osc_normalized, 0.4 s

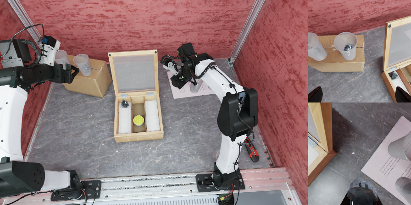R 442 -155 150, 35 25 -90, 68 -73 6, 23. L 384 297 335, 75 -26 -60, -32 -95 2, 93. Camera -114 -22 821, 55 -2 -83, -5 -100 -1

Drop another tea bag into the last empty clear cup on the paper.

[0.251, -0.153, 0.038, 0.086, -0.042, -0.159, 1.00, 0.000, 0.000, 0.000, 0.000, 0.000, 0.000, -0.95]
